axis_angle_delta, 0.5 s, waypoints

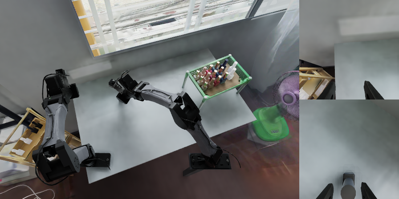R 355 179 72, 29 56 -78, 89 -45 1, 43. L 326 416 191, 69 18 -70, 26 -97 1, 44. Camera -146 -3 962, 47 1 -88, 1 -100 -1

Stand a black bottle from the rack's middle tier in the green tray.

right position: 0.4 0.6 0.3; rotation: 0.88 -0.38 -0.29 1.3; gripper: 4.4
left position: 0.0 0.0 0.0; gripper: 4.4
